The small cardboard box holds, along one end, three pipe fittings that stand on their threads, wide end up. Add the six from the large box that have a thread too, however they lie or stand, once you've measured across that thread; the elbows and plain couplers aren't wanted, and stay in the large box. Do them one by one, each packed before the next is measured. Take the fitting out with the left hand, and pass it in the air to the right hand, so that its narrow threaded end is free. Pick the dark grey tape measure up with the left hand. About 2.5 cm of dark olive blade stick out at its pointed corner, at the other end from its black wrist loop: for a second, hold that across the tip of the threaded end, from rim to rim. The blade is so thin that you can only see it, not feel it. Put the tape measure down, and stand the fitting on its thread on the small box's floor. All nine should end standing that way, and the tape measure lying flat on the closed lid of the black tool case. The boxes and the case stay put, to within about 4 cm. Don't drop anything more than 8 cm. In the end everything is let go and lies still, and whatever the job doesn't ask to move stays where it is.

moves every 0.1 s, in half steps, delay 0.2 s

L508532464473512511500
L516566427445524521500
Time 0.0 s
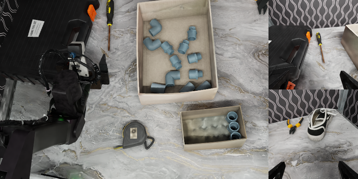C567 R589692346517540590596513476096 L437691353505533594599507492095

L528552386430540534500
L539534360422556542500
L550506355426566546500
L551488359430570548500
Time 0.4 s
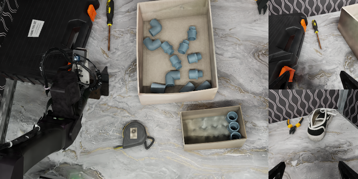C567 R589693346517540590596513476096 L439694341512555583596515476095

L551496359432572548500
L549502359433572550500
L547510363437570549500
L547510369440568547500
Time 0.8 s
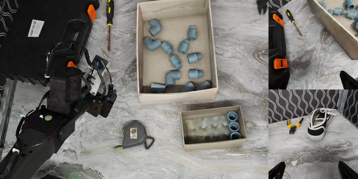C567 R589693346517540590596513476096 L449688325522578559577523441095

L544520382444564547500
L540524392448560545500
L533524412458550538500
L528520428466542532500
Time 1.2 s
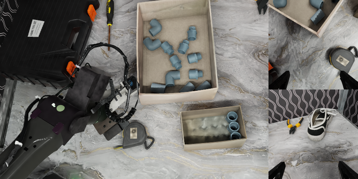C567 R589693346517540590596513476096 L460689309519594528546516412095

L517514449477532523500
L512506463483524517500
L503498480491514511500
L501492490494508506500
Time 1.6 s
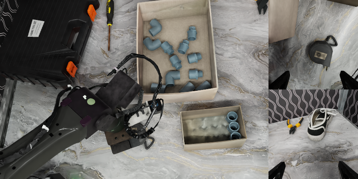C567 R589693346517540590596513476096 L465694299509599510525507403095

L500490494496504504500
L498490496
L498492496
L498492496
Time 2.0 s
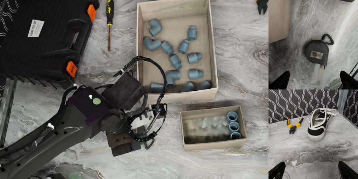C567 R589693346517540590596513476096 L465694299508599509524506403095

L500492498
L500496498
hold
hold
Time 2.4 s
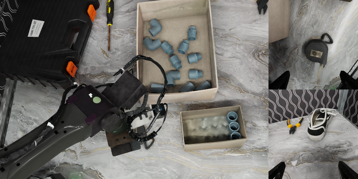C567 R589693346517540590596513476096 L465692299508599508523506403095

hold
hold
hold
L506520506
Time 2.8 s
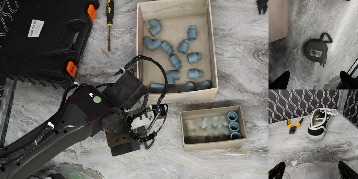C567 R589693346517540590596513476096 L465693298507599507523505403095

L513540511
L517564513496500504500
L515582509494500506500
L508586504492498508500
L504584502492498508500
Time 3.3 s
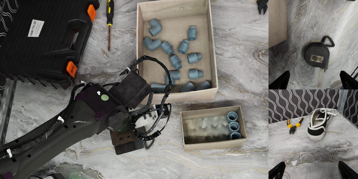C567 R589693346517540590596513476096 L467700300504600504522503402095

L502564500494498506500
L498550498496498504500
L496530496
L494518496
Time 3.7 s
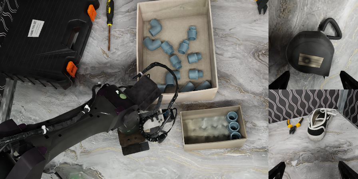C567 R589693346517540590596513476096 L467710300500600500521500402095

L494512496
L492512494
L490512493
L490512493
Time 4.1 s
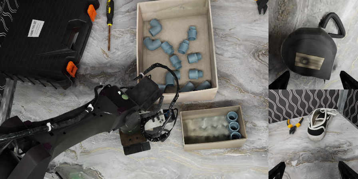C567 R589693346517540590596513476096 L468711300501600500521500402095

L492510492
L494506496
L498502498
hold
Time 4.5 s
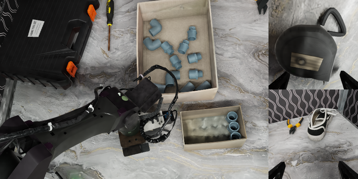C567 R589693346517540590596513476096 L467712299500600500521500402095

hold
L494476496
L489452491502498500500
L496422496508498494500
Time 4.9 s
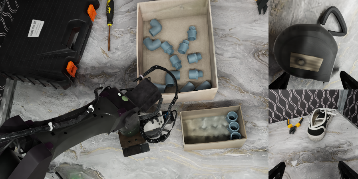C567 R589693346517540590596513476096 L467712299500600500522500402095

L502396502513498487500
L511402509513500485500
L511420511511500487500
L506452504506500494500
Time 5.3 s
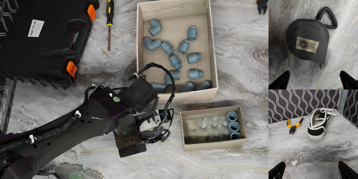C567 R589693346517540590596513476096 L467701299504600505523504403095

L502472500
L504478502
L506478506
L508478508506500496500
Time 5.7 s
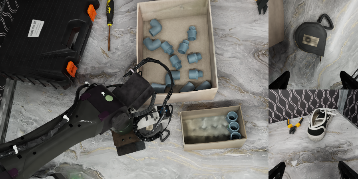C567 R589693346517540590596513476096 L466698299504600505523504403095

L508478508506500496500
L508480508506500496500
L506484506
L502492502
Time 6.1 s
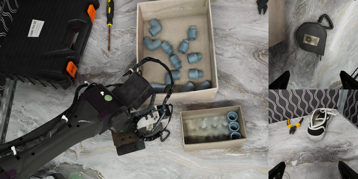C567 R589693346517540590596513476096 L467696300506600507523505403095

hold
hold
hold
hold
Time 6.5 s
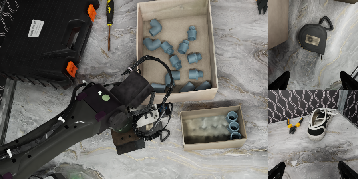C567 R589693346517540590596513476096 L467695299506600507523505403095

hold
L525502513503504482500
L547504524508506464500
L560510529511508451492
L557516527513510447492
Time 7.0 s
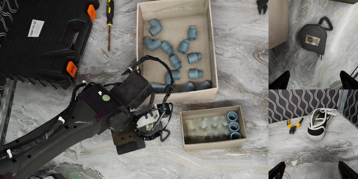C567 R589693346517540590596513476096 L469695301511599509523506403095

L547532520508510456494
L543542516504512464500
L534552508499510480500
L526560503494508492500
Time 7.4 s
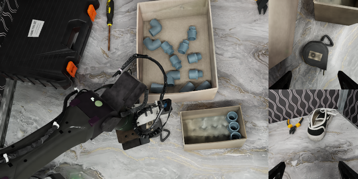C567 R589693346517540590596513476096 L474699303530594512523506403087

L520564499490508501500
L516564495490506503500
L514556493492506500500
L516550491492506500500
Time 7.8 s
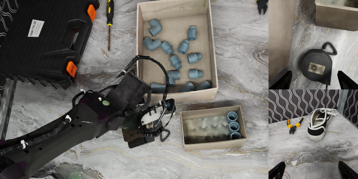C567 R589693346517540590596513476096 L477706305531595509521503402087

L510538491494504498500
L506528492494504498500
L504520492
L501518490
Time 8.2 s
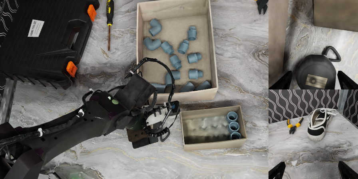C567 R589693346517540590596513476096 L479710305530595508520502402087

L499520488494504498500
L499520488494502498500
L497518488
L497512490
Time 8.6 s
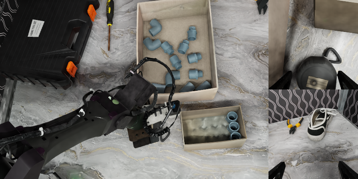C567 R589693346517540590596513476096 L479711305531595507520501402087

L500504496
hold
hold
hold
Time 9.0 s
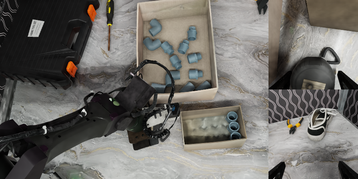C567 R589693346517540590596513476096 L479712304532595506519499402087

hold
L498500500500502502461
L498500500500502502461
L498500498500502502480
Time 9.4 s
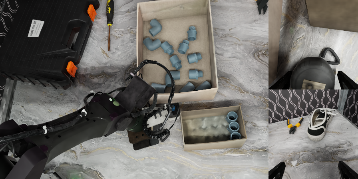C567 R589693346517540590596513476096 L479712304532595506519500402069

L498500498500500502481
L498500498500500502481
L498500498500500502481
L487482489498508504490
L477464479494518508490
L445450473502556506490
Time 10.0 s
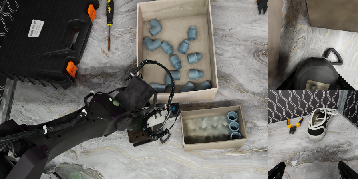C567 R589693346517540590596513476096 L479712304532595506518500402068

L416436472510592501490
L401434485522614491490
L393444484525626489490
L405468481520618491490
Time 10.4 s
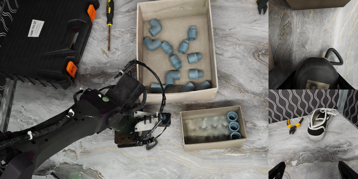C567 R589693346517540590596513476096 L467707301527596498488501401068

L419486478514606493490
L453514482500574494490
L482532491488544497490
L500540494482522497490
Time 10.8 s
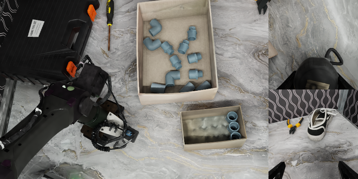C567 R589693346517540590596513476096 L452704302526596492444509418068

L506532500484510497490
L511514511494504494490
L513506515498500494490
L513498515500498492490
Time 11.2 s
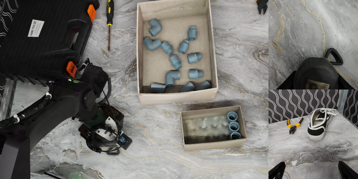C567 R589693346517540590596513476096 L451712299522595479436498423068

L513496515502498492490
L513496515502498492490
L513496515504498494490
L513496515504498494527
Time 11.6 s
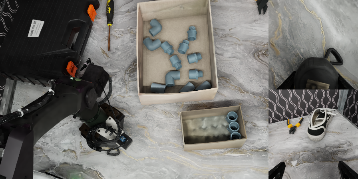C567 R589693346517540590596513476096 L451712299522595477436497424068

L513496515504498494527
L511496513504498494521
L506494506
L500496498
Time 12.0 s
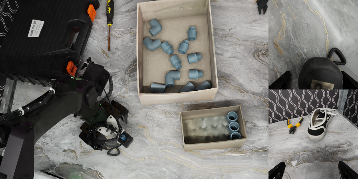C567 R589693346517540590596513476096 L452712301525595479436500423093

L498496496
L491470486496498502500
L485446479494496502500
L487398479496476498500
